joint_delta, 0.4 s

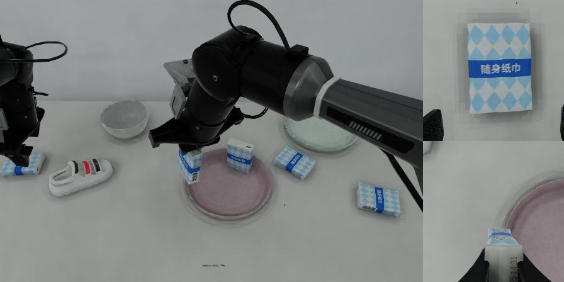R joints 43 117 -108 -3 59 19, 371 63 165, 33 27 -90, 46 -88 -10, 16. L joints 6 128 -106 18 65 -96, 465 411 69, 5 27 -96, 99 11 9, 78. Camera 15 26 527, 71 0 -70, 0 -100 0

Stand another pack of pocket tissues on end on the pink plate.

R504504489460500506484 L505498490564499492501
